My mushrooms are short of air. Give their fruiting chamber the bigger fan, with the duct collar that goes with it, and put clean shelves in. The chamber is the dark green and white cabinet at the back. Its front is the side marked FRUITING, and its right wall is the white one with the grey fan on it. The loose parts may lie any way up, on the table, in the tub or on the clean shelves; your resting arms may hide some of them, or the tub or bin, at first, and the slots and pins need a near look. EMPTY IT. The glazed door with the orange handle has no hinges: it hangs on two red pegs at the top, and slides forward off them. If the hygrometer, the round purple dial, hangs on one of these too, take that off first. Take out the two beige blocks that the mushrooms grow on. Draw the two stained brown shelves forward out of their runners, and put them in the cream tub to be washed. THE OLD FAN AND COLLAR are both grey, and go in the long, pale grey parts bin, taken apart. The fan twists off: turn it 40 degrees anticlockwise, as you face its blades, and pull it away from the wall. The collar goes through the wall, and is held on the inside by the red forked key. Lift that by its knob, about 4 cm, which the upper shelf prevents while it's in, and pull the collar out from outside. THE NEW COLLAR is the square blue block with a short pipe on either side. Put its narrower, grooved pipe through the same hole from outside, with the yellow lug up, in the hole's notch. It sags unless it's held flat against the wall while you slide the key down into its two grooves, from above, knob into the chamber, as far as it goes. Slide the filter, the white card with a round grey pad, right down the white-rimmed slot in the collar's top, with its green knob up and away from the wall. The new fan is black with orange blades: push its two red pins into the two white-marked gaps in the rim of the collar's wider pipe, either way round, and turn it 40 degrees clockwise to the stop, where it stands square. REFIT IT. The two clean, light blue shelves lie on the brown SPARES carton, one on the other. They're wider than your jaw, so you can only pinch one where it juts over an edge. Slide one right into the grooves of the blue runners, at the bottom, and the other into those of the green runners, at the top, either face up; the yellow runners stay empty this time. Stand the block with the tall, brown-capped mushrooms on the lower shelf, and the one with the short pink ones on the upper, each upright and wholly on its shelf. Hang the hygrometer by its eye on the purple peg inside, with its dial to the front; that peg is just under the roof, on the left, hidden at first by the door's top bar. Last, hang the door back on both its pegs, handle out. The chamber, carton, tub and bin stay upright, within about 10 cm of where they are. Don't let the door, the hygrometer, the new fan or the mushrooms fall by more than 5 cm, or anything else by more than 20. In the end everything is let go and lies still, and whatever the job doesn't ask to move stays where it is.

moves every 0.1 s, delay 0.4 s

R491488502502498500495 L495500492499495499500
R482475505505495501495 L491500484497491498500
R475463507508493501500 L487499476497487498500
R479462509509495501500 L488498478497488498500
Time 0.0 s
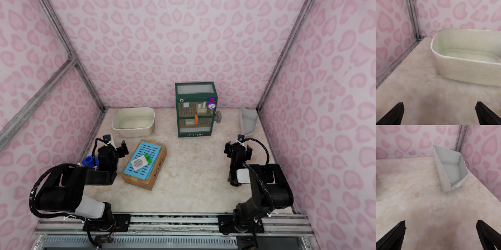C551 R573704379533534588594491469092 L398701379475531592596499526093

R479461510509495501495 L485503477496486498500
R477462509508495501495 L483507475494484497500
R474457508509494502500 L481507471493482497500
R482464507508496502500 L485506477495486498500
R482464507507496502495 L484505477495485498500
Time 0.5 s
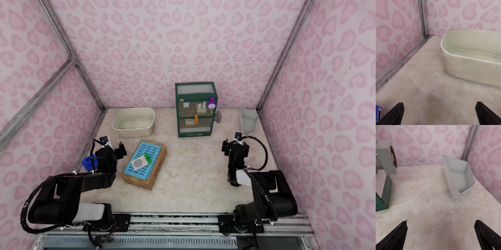C551 R567696380526529592596493475087 L395700374467533589593498535093

R480464507507495501495 L482505476494484498500
R474458508508494502500 L481501474495482497500
R472452508510493502494 L479498472495480497500
R471451507510492502494 L477499472495479497500
R472453506510492502500 L476500471494479497500
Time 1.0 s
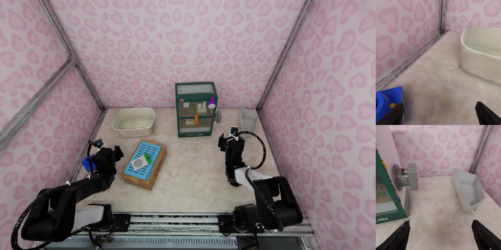C551 R558686382519523596598495482080 L390700366454538580586497551093

R469455508509492501500 L473504469493478497500
R466457510508491501500 L471505467493477497500
R471464509507492501500 L474504471494480498500
R474465509507493501494 L476511484496486500500
R476468508506493500494 L478514496498491501500
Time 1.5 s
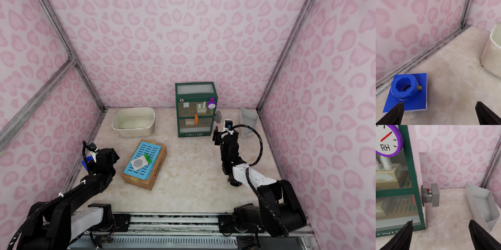C551 R547672385508514599600498492073 L384701358441545567574497567093

R475466507507493500500 L479517503499495501500
R478467506507493501500 L484514506
R484475510505495501500 L491505506
R489482514504497501500 L496498506503501502500
R491486515503497500500 L498497503
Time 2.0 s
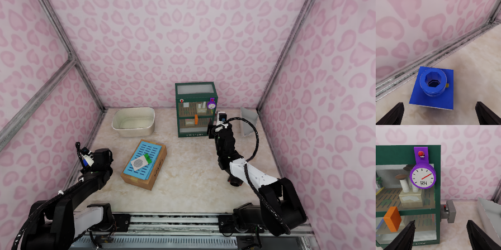C551 R537660388500506600600499500068 L375706351431551551560500580093

R494488513503498500500
R495485511504498501500 L498501499
R496483511504498501500 L499502498
R497482512505499501500 L499502498
R498482512505499501500 L499502498
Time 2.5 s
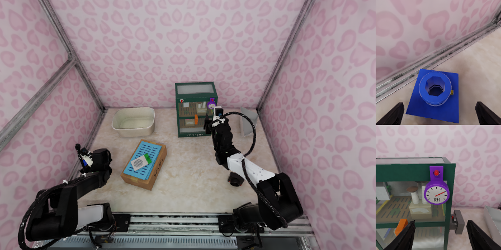C551 R533656392496504600600499504068 L372708353430550551559499581093

R498484509505499501500
R499483506505499502500
R499482504505499502500
R499482504505499502500
R499482503505499502500
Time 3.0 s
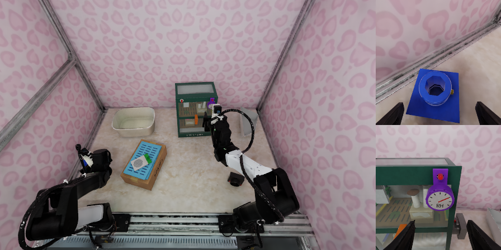C551 R532656396495504600600499505068 L372709353430550551559500580093

R499483503505499502500
R499486503504499502500
R499490502503499501500
R499495501
R500498500
